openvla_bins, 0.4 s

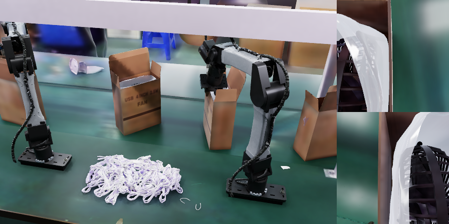R 170 -74 1335, -3 53 85, 100 -2 5, 26. L -669 -170 1494, -28 74 61, 38 -50 78, 27. Camera 869, 0 -84 -54

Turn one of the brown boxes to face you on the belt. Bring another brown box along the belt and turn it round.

128 129 128 128 127 128 44 128 128 127 128 129 128 45
